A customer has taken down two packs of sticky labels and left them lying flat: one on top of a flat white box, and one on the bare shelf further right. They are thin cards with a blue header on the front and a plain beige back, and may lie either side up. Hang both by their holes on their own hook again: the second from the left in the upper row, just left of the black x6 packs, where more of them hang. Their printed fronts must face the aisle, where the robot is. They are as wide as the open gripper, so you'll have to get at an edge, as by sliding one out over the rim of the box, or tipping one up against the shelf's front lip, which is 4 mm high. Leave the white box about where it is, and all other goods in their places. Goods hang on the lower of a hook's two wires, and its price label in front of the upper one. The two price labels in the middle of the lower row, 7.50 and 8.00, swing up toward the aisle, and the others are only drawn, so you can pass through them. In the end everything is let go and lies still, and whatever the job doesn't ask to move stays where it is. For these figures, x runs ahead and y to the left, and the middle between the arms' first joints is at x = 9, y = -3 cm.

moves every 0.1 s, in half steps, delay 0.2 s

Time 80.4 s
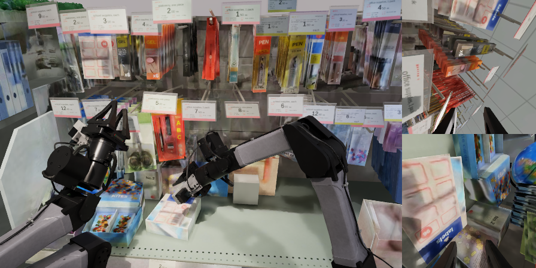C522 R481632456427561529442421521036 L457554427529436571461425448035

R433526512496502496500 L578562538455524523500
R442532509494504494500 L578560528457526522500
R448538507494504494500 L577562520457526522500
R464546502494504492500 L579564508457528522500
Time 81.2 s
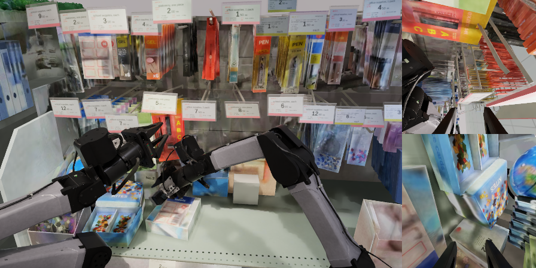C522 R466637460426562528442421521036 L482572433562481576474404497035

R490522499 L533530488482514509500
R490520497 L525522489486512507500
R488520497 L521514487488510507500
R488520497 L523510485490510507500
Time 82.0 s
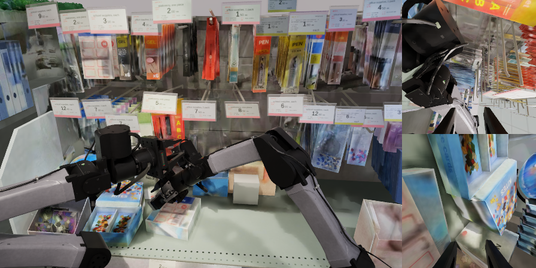C522 R465641459428564528441423523036 L491582430572503569487402517035

R498494504 L516500491496506502500
R500496502 L516500491496506500500
L510496493
L506492496
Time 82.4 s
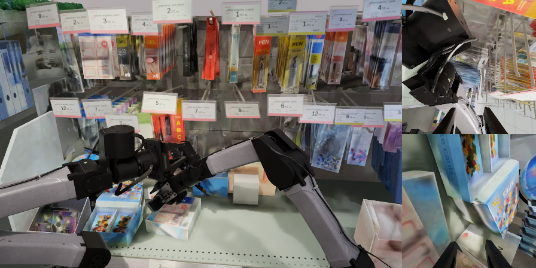C522 R464641459428563528441423523036 L492584429574508567491403521035

L504490496
L504488496
L504486496
L504488496
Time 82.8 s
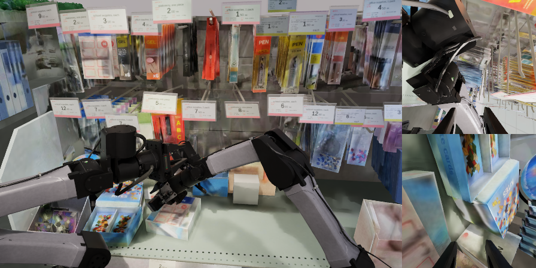C522 R464641459428563528441423523036 L493585429574509567491403523035

L504488498
L502490500
L500490502
L500490502
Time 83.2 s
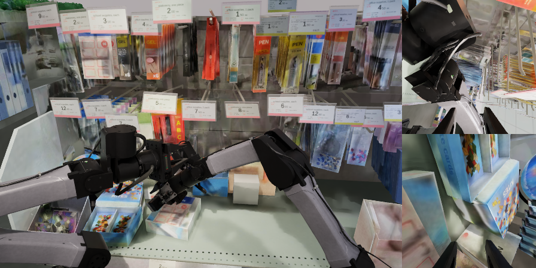C522 R464641459428563528441423523036 L493584428575509566491403523035

L500492502
L500494502
L498496502
hold
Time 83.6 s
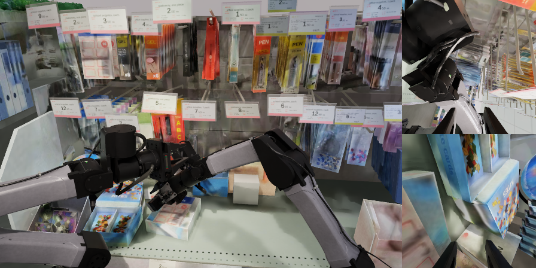C522 R464641459428563528441423523036 L493583428575507566490403522035

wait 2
R500502498
R498506496
R498510494
R500518494
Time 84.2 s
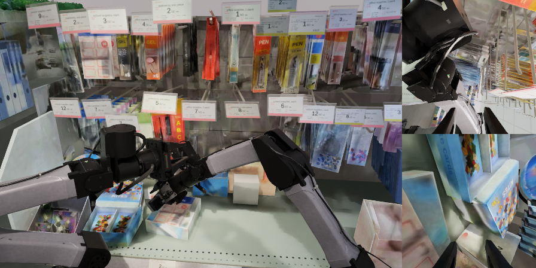C522 R464641459428563529441422523036 L493583428575507566490403522035

R500524494
R502530492
R504538492
R505546490496500496500
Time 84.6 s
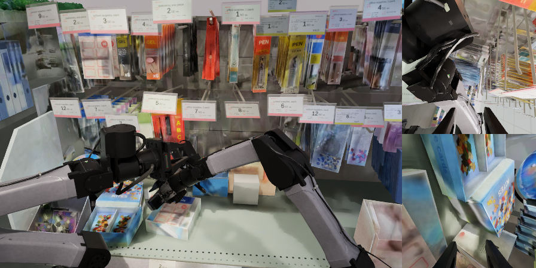C522 R463639460427561530443421521036 L493583428575507566490403522035

R505550490494500494500
R505554490494500494500
R505554490494500494500
R505552490494500494500
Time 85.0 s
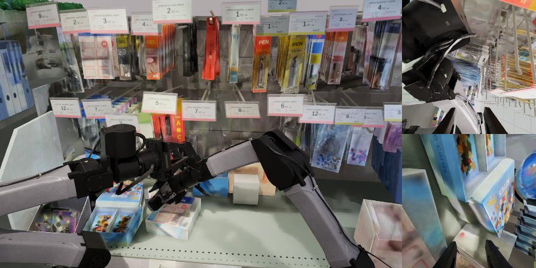C522 R463641460426561530443421521036 L493583428575507566490403522035

R505552490494500494500
R505552490494500494500
R505552488494500494500
R507552488494500494500
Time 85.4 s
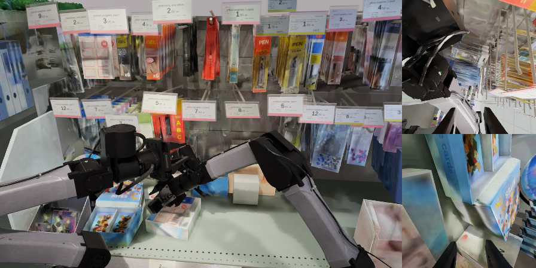C522 R463644460426561530443421521036 L493583428575507566490403522035

R507552488494500494500
R507552488496500494500
R507558488494500494500
R509562485494500492500
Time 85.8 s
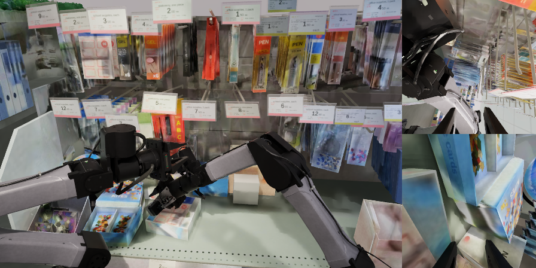C522 R463645461426560531444420521036 L493583428575507566490403522035

R509562485492500492500
R511560483491500490500
R513560481489498489500
R515558481489498489500
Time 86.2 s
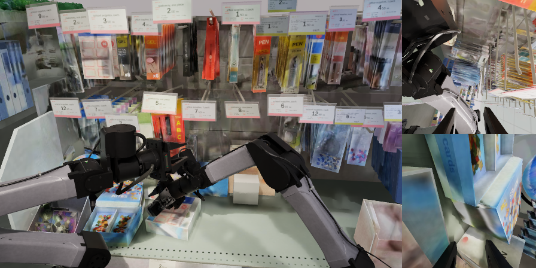C522 R462645461425558532445418519036 L493583428575507566490403522035

R515558481489498489500
R515558481489498489500
R515558481489498489500
R500500500500500500500
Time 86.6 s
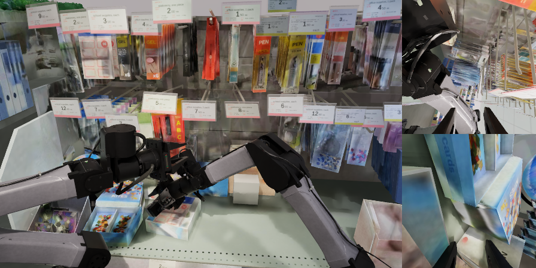C522 R462645461425557532446418519036 L493583428575507566490403522035

R500500500
hold
hold
R510504497494500492500
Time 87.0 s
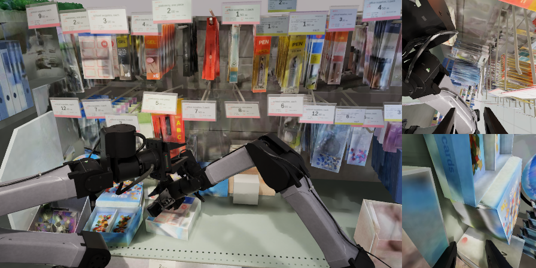C522 R462645461424557532446418519036 L493583428575507566490403522035

R518506495487498485500
R530504492487500485500
R537502488489498489500
R547502483491498490500
R557502481491498490500
R565502480491498490500
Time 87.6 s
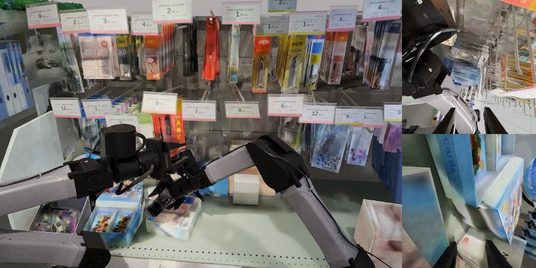C522 R463646461425558531445419520036 L493583428575507566490403522035

R565502484493498490500
R563504486493500490500
R560504491495500490500
R556504493495500488500
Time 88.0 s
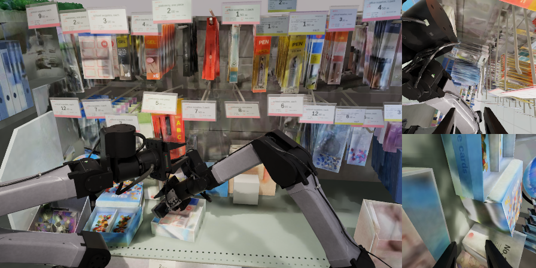C522 R468645458424558529445419520036 L493583428575507566490403522035

R548504495495500488500
R548506495495502488500
R550506495495502488500
R552504493495502488500
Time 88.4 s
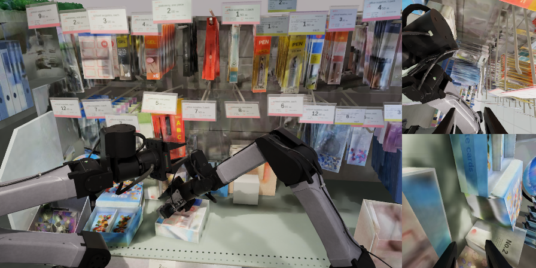C522 R471645457424558529446419520036 L493583428575507566490403522035

R552504495495502488500
R548504495495502488500
R542504498495502488500
R538504498495502488500
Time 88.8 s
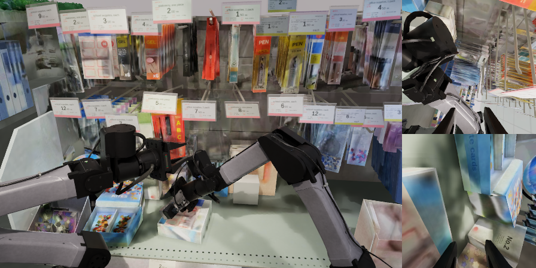C522 R474645456424558529446419520036 L493583428575507566490403522035

R536504498495502488500
R536504500495502488500
R536504500495502488500
R536504498495502488500
R536504498495502488500
R534506498495502488500
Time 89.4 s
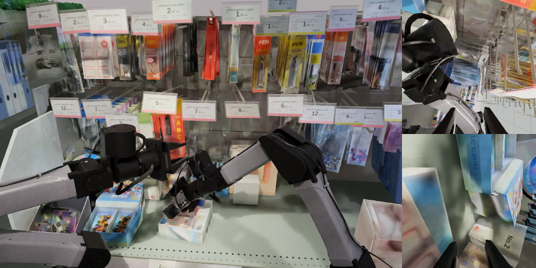C522 R474645456424558529446419520036 L493583428575507566490403522035

R524506499495502490500
R514506497498500492500
R506506496
R502504496
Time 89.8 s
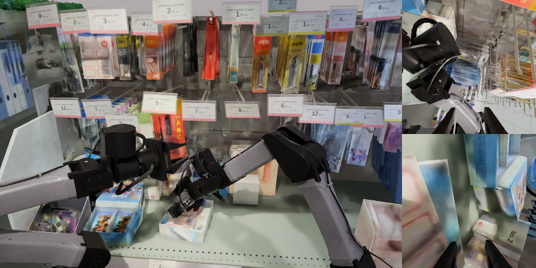C522 R478645457426561528443421522036 L493583428575507566490403522035

R502504498
hold
hold
R500500498
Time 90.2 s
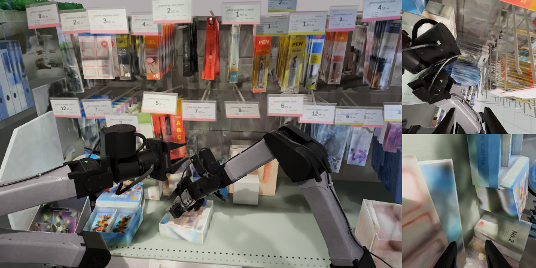C522 R479645456426562528442421521036 L493583428575507566490403522035

R500496498
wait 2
R498498500
R496496500
R496496500
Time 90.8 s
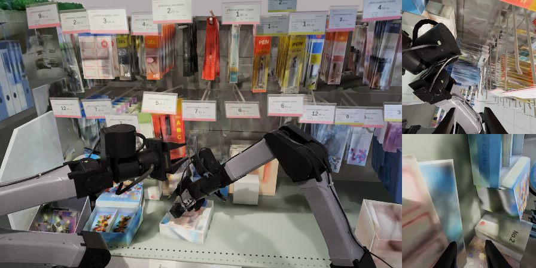C522 R479645456427562528442422522036 L493583428575507566490403522035

R496496500
R496496500
R496496500
R496496502
R496496500
R496496500
R496496500
R490486503 L500500500500500500471
R484476503 L500500500500500500471
R480460505 L500506502502500506486
R476444505 L500514502507500512500
R478430507504500506500 L500526506511502523500
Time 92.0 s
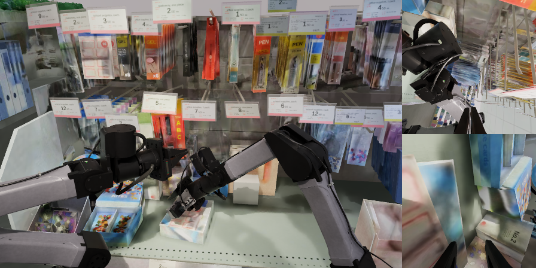C522 R479645456429565526439424524036 L493583428575507566490403522003

R482416507509500510500 L498536508514502531500
R496416504513500517500 L497550512518502541500
R506416500517498525500 L499562512519502547500
R526418497522496537500 L499568512519504551500
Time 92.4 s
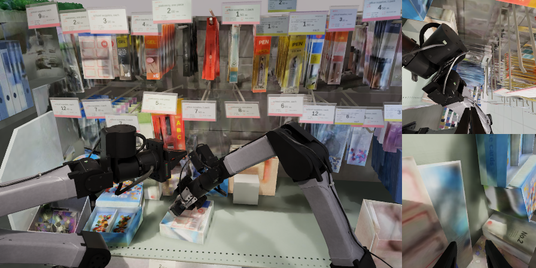C522 R482645454434571523434430528036 L493586429575510566500401515002

R536418498527496545500 L499576512519504553500
R518418507527494545500 L499570512512504543500
R514416507529492546500 L497572510512506543500
R518416503531488548500 L495578510513506547500
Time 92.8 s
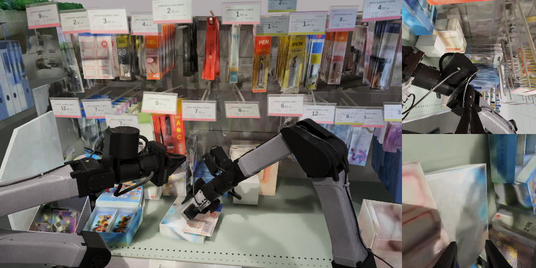C522 R495645449432569525438428530036 L492590430573517566520402504002

R512416501531488546500 L496576508508506542500
R520416499533488546500 L494584506509506546500
R524416499535488548500 L492588506509508548500
R518416499533488544500 L492582506507506544500
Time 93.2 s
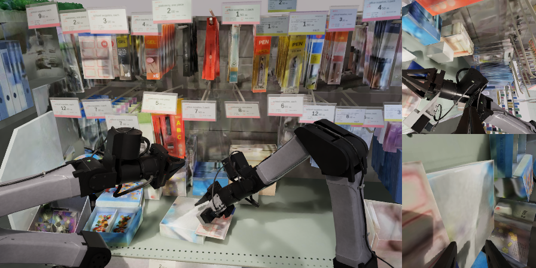C522 R504644446425561526445421529036 L491594431571523566535406496002

R524416499533488544500 L490584507507508544500
R520400501541486550500 L488586505509510548500
R510388505545486550500 L488582505506508542500
R501404512547484549500 L486586503507510546500
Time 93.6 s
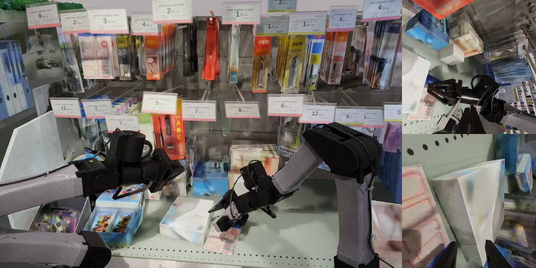C522 R517649441421556526452418532036 L490601432568532566552415487002

R493426514549484547500 L484590501507512550500
R483462515544484542500 L480594503509514554500
R471492520540486534500 L480596505509516556500
R461480524540486530500 L484584503507512546500
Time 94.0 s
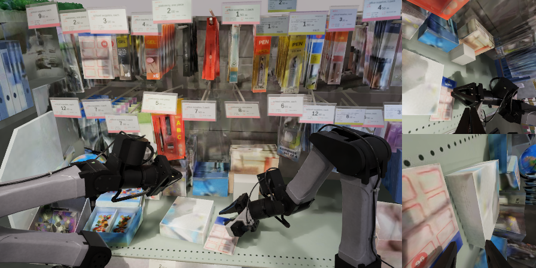C522 R522650439417547528460413528036 L489606432565539565564426480002

R444454533542488530500 L484584507507514548500
R434456530535490524500 L483584511509514550500
R432458530531492520500 L479590521511516553500
R431458528525494519500 L477594525511516555500
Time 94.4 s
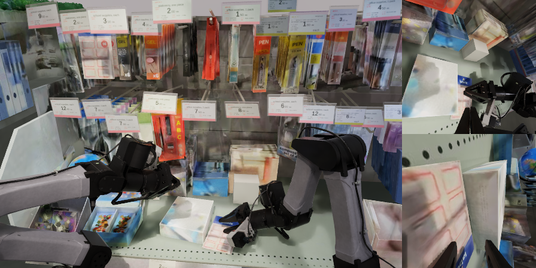C522 R519655440413541528464409521036 L487613434561547564576441471002

R449458525521498517500 L478592533513518555500
R461458524517500515500 L480584541517520553500
R469458522517500515500 L481578551521520551500
R469458522517498515500 L481572553521520547500
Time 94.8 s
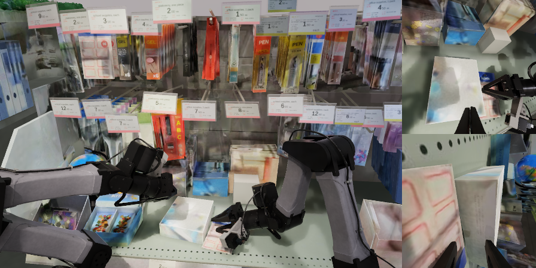C522 R514655441412539528465408517036 L484625439550559563586465464002

R469458522517498515500 L486554539518516533500
R469458522517498515500 L486548533516514527500
R473460520517498515500 L488538531515512523500
R481460517517500515500 L486544529511510523500
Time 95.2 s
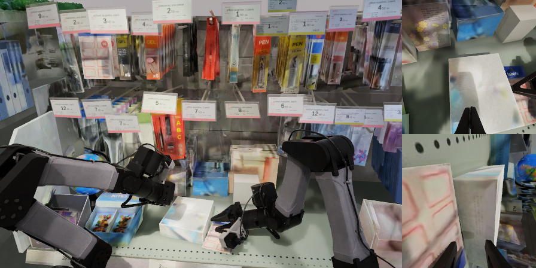C522 R513655442412539528465408517036 L481633446542565563588486455002

R487460515517500513500 L485540519507508518500
R489462515517500511500 L485536515507506516500
R491464513517498511500 L487536513505504514500
R493468510515498509500 L486540509503504514500
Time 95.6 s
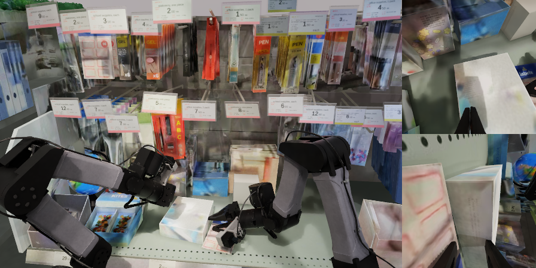C522 R511654443411536529467407516036 L480636451539565565587496451002

R494474508510498507500 L484540509501502512500
R498486502506498504500 L484534507501500510500
R498492500 L484536505501500510500
R500496498 L484536505501502510500
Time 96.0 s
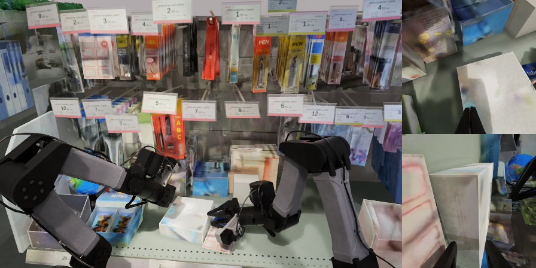C522 R510651444410532531470405511036 L479638453538566565586501449002

L484536503501500510500
L484534499498500508500
L488530495
L488530495
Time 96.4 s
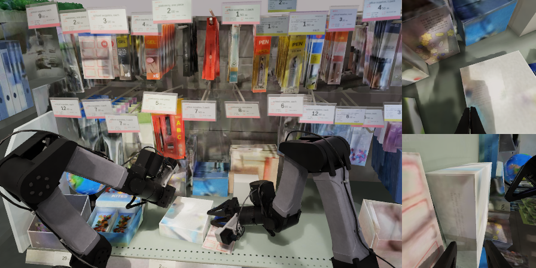C522 R510651444410531531471405510036 L479639454537566566585505448002

L488530493
L488530493
L490524495
L494512498
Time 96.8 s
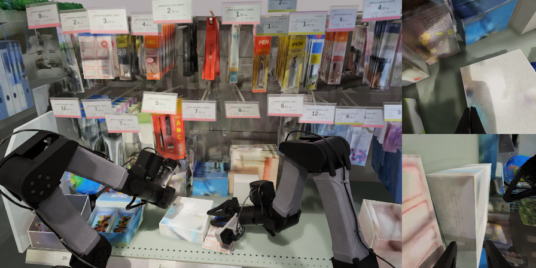C522 R510650444410531530471405510036 L478641454536567565585505448002

hold
hold
hold
hold
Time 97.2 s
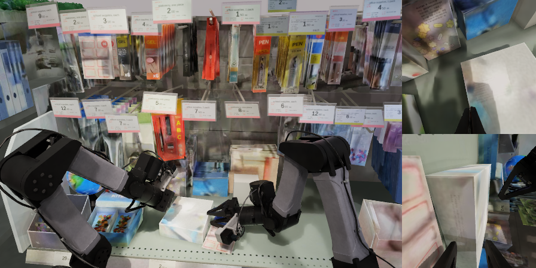C522 R510650444410531530471405510036 L477642454535567565585505448002

R496498500 L501492484500498500533
R490496501 L502482470500500500533
R486494501 L505464448498496492518
R480494499 L508450431493492482500
